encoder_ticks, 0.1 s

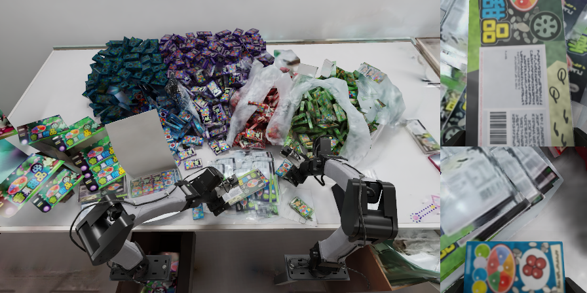R joints -5 96 54 -27 -26 -51, 358 -263 50, 36 43 -83, 77 -64 1, 80. L joints -49 91 51 -17 5 13, 242 17 60, 28 -45 -85, -88 -46 -5, 86. Camera -96 4 917, 56 2 -83, 0 -100 -3
1986,3140,2666,1742,1748,1463,80,1488,3086,2630,1851,2109,2191,86

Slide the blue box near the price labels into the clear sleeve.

1990,3257,2836,1502,1660,1134,76,1488,3086,2630,1851,2109,2191,75
